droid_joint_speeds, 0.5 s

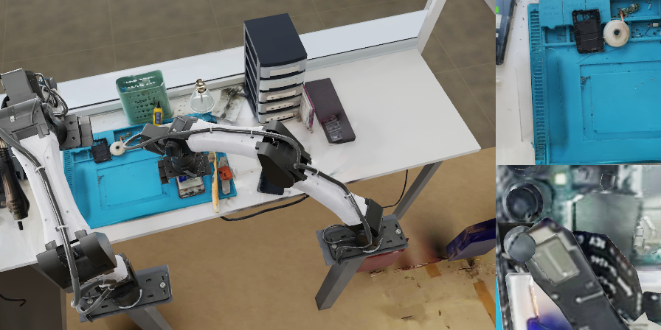R joints 58 146 131 -70 6 56, 287 118 18, 13 3 -99, 3 -100 -3, 90. L joints 11 77 99 -84 5 12, 273 349 306, 48 1 -88, -2 -100 -2, 92. Camera -341 85 1106, 50 -11 -86, -23 -97 0

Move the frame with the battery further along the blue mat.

[-0.01, -0.11, 0.04, -0.09, 0.00, 0.00, 0.00, -0.09, 0.00, -0.05, 0.02, -0.04, -0.08, 0.00]
